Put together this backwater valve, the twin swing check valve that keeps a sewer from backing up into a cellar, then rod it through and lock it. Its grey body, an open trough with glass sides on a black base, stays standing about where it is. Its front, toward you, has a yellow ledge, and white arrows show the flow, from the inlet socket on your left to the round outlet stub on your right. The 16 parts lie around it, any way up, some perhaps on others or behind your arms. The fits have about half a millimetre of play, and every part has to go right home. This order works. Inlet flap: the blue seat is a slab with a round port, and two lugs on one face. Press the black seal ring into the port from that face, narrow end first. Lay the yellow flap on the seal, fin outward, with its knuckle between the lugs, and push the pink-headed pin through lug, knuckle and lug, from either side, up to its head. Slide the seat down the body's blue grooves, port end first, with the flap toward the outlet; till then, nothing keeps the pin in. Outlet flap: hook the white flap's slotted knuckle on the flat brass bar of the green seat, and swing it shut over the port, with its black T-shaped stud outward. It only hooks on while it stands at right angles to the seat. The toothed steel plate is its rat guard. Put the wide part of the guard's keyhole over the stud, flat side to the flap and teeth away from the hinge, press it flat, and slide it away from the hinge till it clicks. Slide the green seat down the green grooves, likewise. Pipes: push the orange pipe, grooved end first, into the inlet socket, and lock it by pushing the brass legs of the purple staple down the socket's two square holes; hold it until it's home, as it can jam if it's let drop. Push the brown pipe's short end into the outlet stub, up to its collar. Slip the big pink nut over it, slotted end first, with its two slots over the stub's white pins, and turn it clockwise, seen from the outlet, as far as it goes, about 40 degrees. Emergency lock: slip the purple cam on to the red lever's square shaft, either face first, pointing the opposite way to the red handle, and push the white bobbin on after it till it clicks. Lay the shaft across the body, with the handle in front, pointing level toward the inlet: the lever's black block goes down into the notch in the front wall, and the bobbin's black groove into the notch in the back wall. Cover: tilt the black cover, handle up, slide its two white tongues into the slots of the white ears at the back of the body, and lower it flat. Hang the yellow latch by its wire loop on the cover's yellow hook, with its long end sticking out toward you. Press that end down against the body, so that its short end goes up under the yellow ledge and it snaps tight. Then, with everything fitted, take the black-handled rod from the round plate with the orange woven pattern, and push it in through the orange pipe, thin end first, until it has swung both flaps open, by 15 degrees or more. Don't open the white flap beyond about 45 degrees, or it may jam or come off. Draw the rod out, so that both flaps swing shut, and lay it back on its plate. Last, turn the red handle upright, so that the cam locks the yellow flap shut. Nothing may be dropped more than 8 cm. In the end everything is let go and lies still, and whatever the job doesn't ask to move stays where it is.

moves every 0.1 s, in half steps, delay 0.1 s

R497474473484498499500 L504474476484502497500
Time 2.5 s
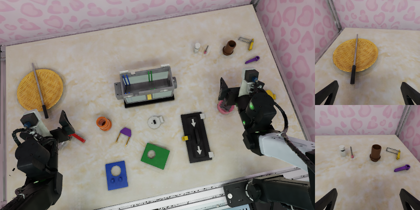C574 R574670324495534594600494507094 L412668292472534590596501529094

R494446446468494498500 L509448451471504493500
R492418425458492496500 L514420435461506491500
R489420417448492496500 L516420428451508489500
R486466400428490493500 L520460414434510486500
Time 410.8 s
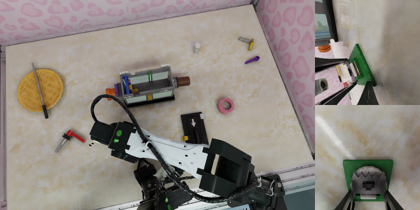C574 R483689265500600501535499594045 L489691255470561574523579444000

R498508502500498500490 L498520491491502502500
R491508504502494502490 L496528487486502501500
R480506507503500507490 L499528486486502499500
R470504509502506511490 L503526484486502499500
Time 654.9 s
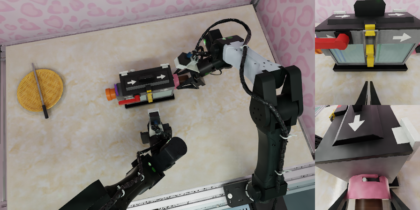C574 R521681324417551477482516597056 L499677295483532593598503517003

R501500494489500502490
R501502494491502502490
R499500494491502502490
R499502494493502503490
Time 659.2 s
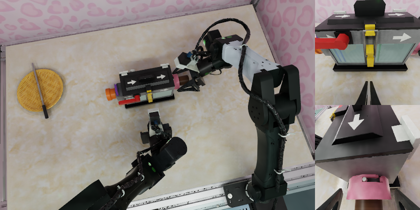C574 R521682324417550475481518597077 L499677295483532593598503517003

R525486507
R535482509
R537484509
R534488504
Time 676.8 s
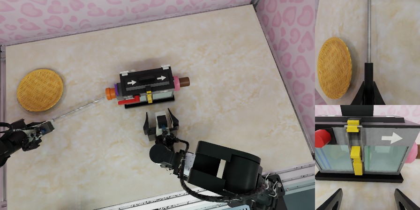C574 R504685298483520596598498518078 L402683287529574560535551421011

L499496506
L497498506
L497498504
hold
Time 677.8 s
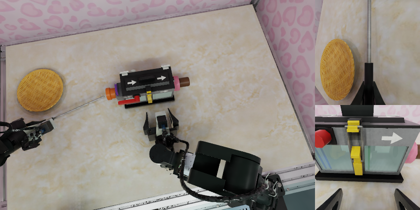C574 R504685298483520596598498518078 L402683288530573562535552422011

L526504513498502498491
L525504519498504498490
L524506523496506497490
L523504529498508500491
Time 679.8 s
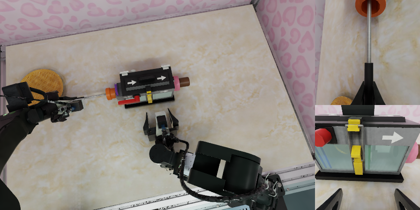C574 R504685298483521596598498518078 L428682309547571553514553417011

L545508500495494503491
L545508500497492504491
L542504502497492504491
L526500501499492506490
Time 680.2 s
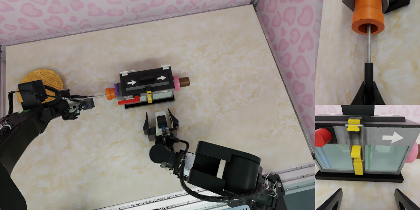C574 R504685298483521596598498518078 L438683310548571551514552416011

L520496502501492506491
L516496501501492506491
L513496498501492506491
L513496498501494504491
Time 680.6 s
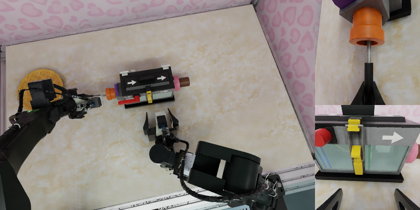C574 R504685298483521596598498518078 L443684312547572551514551415011

L511494498501494504491
L511494498501494504491
L513494498501494506491
L513494498501494506491
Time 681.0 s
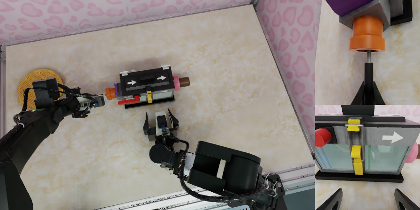C574 R504685298483521596598498518078 L446684312547572551515551415011

L513494498501496506491
L507494497503496505490
L502492498503496505491
L498492498503496505491
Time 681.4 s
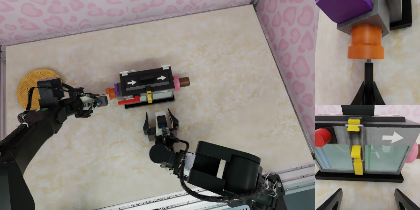C574 R504685298483521596598498518078 L448684312547572551515550415011

L498494498503496505491
L498492498503496505491
L498494498503496505491
L498492498503496505491
L498490500
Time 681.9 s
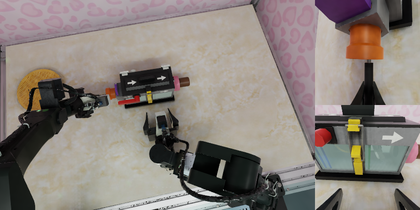C574 R504685298483521596598498518078 L448684312546573551515550415011

L498492502
L498496502
hold
hold
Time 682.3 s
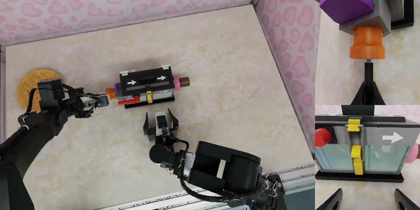C574 R504685298483521596598498518078 L448683312544573553515552416011

hold
L490500498498502500491
L478500498498504500491
L470500496498508500491
L466500498498510498491
L460498497500510498491
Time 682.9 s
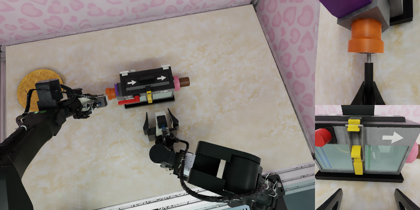C574 R504685298483521596598498518078 L446683312543573553515552416011

L458500496501510496491
L453504491499510496491
L449504490497510495491
L447506490497510495491
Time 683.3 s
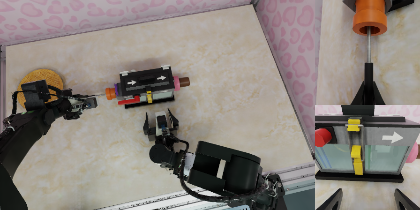C574 R504685298483521596598498518078 L437682311543573554514553417011

L447512488495510495491
L450518483493510495490
L451520481493510495491
L454518473493506493491
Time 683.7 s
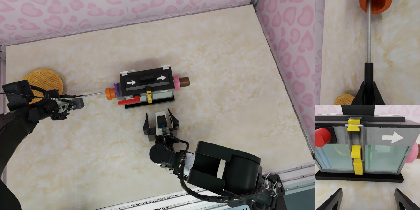C574 R504685298483521596598498518078 L427681310542573554513554417011

L458516466495500493490
L461516460494496491490
L462518454494492491490
L462512452495490493490
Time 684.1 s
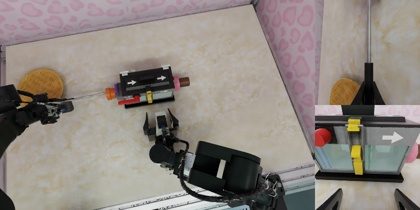C574 R504685298483521596598498518078 L418682307541573555517553417011

L460506452497490493490
L462498454501490496491
L462496454503488496491
L467500449501488496490
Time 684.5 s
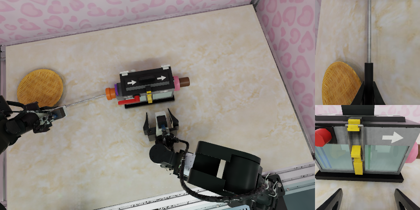C574 R504685298483521596598497518078 L411683300536574557525551418011

L468500451501488496491
L463500459501492496491
L458502464
L455498477501490496491
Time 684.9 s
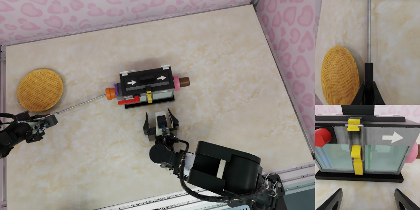C574 R504685298483521596598497518078 L404683293531573560531552421011

L457494488499482494490
L461488501499470492490
L455482512501458492490
L448478517501450496490
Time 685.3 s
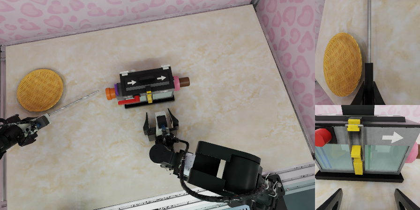C574 R504685298483521596598497518078 L397682292525573564540552425011

L444482516499446496490
L436486517497442495490
L430486517497442495490
L429488519498442498490
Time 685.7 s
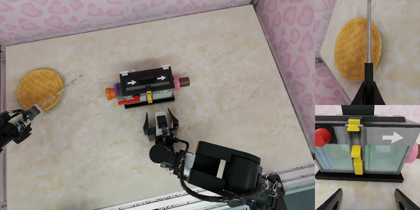C574 R504685298483521596598497518078 L390678295509572569558552437011

L431486522500440500490
L436498525502444502491
L445510524504448503490
L458526521504464503491
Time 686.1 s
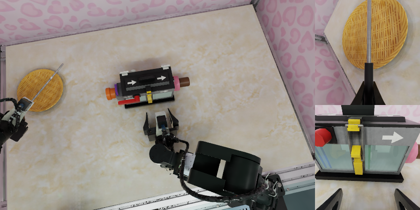C574 R504685298483521596598497518078 L382678297492573568573551455011

L467544512500476500491
L479556504498486500491
L486550497496492499491
L490544498
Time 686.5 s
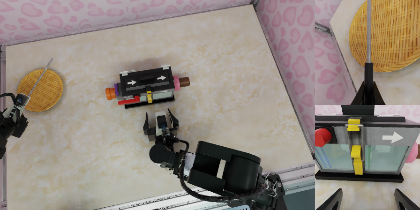C574 R504685298483521596598497518078 L379680299484572568578552464011

L491538502
L492540501
L494542499
L494540497
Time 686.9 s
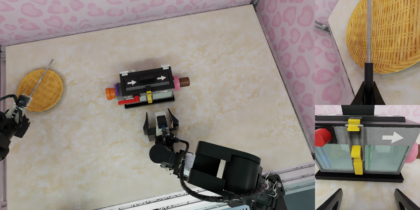C574 R504685298483521596598497518078 L378684299483571568578552465011

L494538499
L494536497
L494538497
L496534497
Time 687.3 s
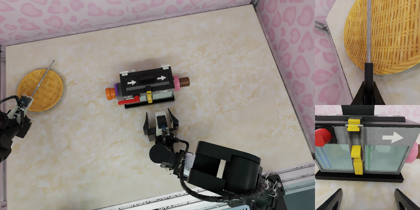C574 R504685298483521596598497518078 L378686299482571568578552466011

L496532497
L496528497
L497528495
L497528495
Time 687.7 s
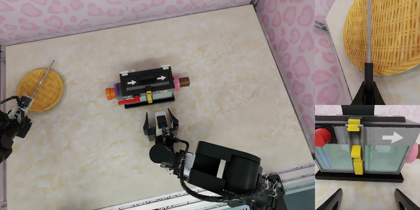C574 R504685298483521596598497518078 L378686299482571568578553466011

L497528495
L497524495
L498514498
hold
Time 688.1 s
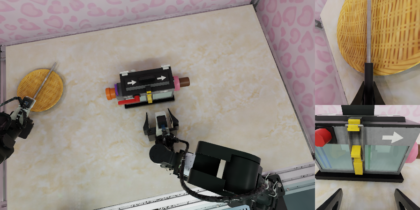C574 R504685298483521596598497518078 L378689299482572567578551465011

hold
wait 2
L500502498498500500514
L500502498500500500514
L500502498500500500512
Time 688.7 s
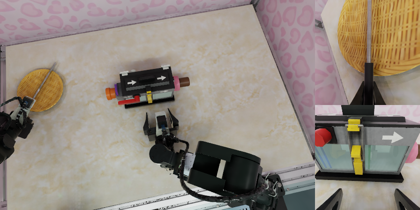C574 R504685298483521596598497518078 L378690299482572567578552465017

hold
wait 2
L501496496
L499492492500498502500
L501482486
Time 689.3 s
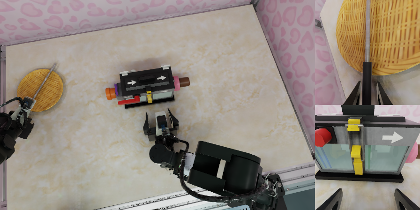C574 R504685298483521596598497518078 L378690299482572567578551465023

L503470484
L508450467
L511430453500500500500
L507436465
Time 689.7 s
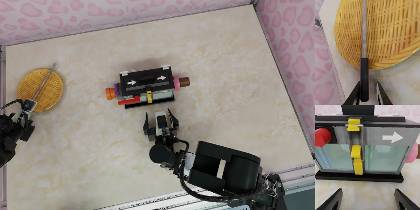C574 R504685298483521596598497518078 L379690296482573566579551465023

L500456478
L504484489
L508496489
L505494493
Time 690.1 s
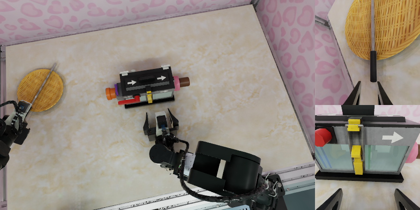C574 R504685298483521596598497518078 L379682293480572566578552466023

L503492494
L503490496
L500488498
L500486500
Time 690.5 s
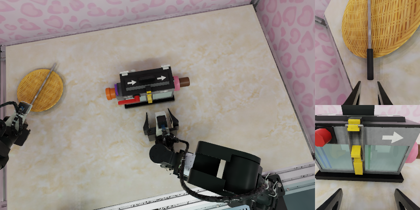C574 R504685298483521596598497518078 L380683292482574565579550465023

L500490502
L500494502
hold
hold
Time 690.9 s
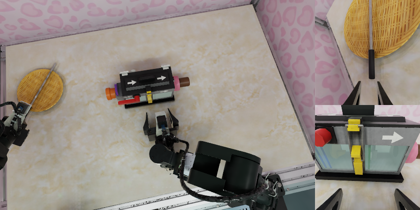C574 R504685298483521596598497518078 L380681292482573566579551465023

hold
R496486499503498486460
R490474498507498473460
R484458497511496461478
R478448496515498454500
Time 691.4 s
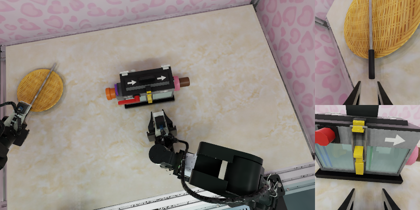C574 R503684297482521596598491520038 L380681292482573566579551465023

R480446500515500450500
R482450501516500448500
R486454501516500446500
R488458500516500446500
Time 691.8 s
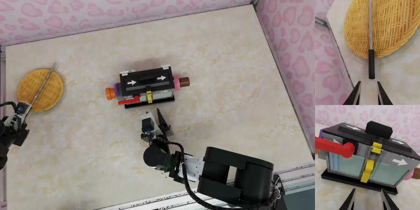C574 R500676296483518597592468522037 L380681292482573566579551465023

R486458499516502446500
R484458499516502446500
R484458501516502448500
R486460501516500448500
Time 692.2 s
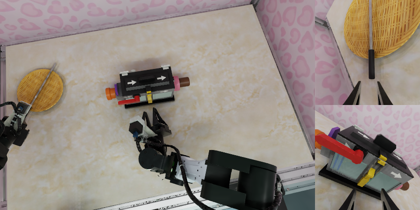C574 R497672296485515598580444521037 L380681292482573566579551465023

R487464502516500448500
R488466500517500450500
R484466499517500452500
R484468501519500455500
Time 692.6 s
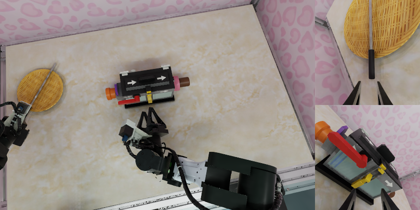C574 R495669295486512598562423518037 L380681292482573566579551465023

R484474501519500455500
R484484501517500452500
R482494499517500450500
R480498498515500450500
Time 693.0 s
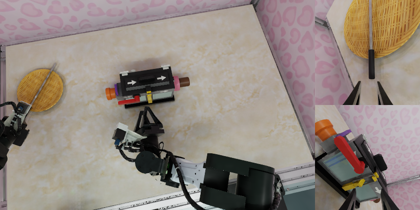C574 R493665295486507599542410512037 L380681292482573566579551465023

R480498498517500452500
R480498500517500452500
R480498500517498452500
R480498498515498452500
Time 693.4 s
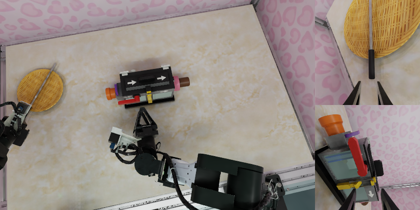C574 R491664294486504599521402507037 L380681292482573566579551465023

R484496499512498466500
R486498499508500481500
R490502500503500493500
R492504501
